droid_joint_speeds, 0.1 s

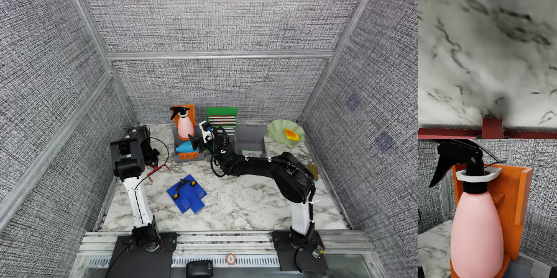R joints 48 114 73 42 13 0, 420 112 253, 82 58 2, 58 -82 3, 92. L joints 13 128 98 -71 7 -26, 372 370 24, -18 -15 -97, 63 -78 0, 14. Camera -156 56 856, 66 1 -75, -1 -100 -2

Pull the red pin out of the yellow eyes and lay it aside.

[-0.26, -0.04, -0.53, 0.58, -0.49, -0.17, 0.00, 0.00, 0.00, -0.05, 0.04, 0.00, 0.00, 0.61]
